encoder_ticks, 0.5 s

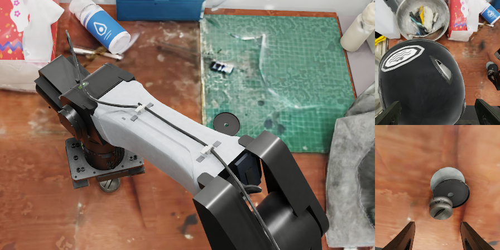R joints 42 117 89 -62 -1 29, 283 27 42, -1 0 -100, 22 -97 0, 58. L joints 13 78 99 -83 5 12, 281 279 299, 47 2 -88, 1 -100 -2, 92. Camera 8 0 798, 43 -13 -89, -6 -99 11
2524,3384,3059,1340,2041,2377,58,2198,2935,3171,1103,2108,2181,92

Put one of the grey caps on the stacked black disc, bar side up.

2523,3397,3029,1379,2046,2355,58,2198,2935,3171,1103,2108,2181,92
